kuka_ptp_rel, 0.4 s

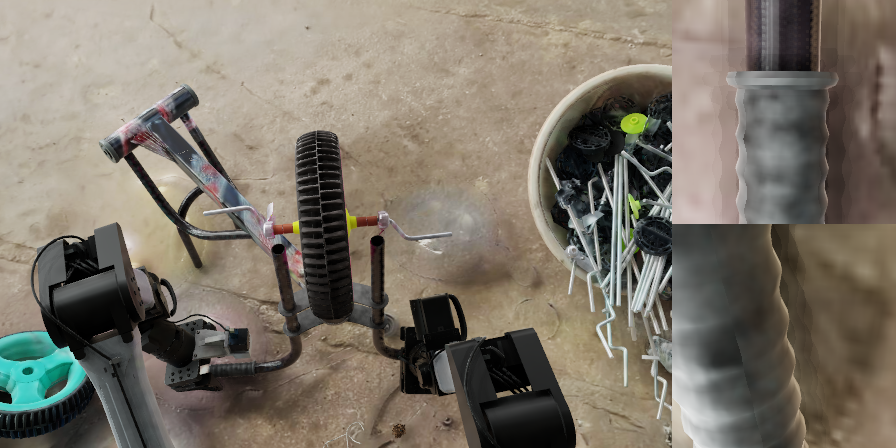R joints 32 148 76 6 -7 103, 396 56 25, 29 32 -90, -88 -28 -38, 56. L joints 40 145 68 -26 23 110, 269 357 18, 9 -42 -90, -93 -36 8, 57. Camera 2 0 1134, 46 20 -86, 34 -94 -4

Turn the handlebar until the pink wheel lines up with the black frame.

R: PTP_REL {A1 0.00, A2 -0.06, A3 -0.23, A4 0.31, A5 0.11, A6 -0.02}
R: GRIP(34.6)
L: PTP_REL {A1 0.00, A2 0.21, A3 0.29, A4 -0.38, A5 0.10, A6 0.03}
L: GRIP(35.7)
